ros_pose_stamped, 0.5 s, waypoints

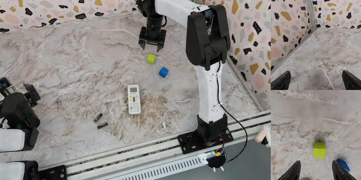R 415 -213 75, 5 0 -100, -44 -90 -3, 57. L 314 351 101, 86 46 -21, 44 -89 -14, 94. Camera -126 -4 698, 49 -12 -86, -25 -97 0
right_pose: {position: {x: 0.4154, y: -0.2127, z: 0.0746}, orientation: {x: -0.973, y: 0.228, z: -0.025, w: 0.007}}
right_gripper: {position: 0.0566}
left_pose: {position: {x: 0.3144, y: 0.3507, z: 0.1009}, orientation: {x: -0.765, y: -0.135, z: -0.598, w: 0.197}}
left_gripper: {position: 0.0936}

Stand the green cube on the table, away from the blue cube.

right_pose: {position: {x: 0.4029, y: -0.2118, z: 0.0625}, orientation: {x: -0.972, y: 0.234, z: 0.006, w: -0.004}}
right_gripper: {position: 0.0562}
left_pose: {position: {x: 0.3145, y: 0.3507, z: 0.1010}, orientation: {x: -0.765, y: -0.135, z: -0.598, w: 0.197}}
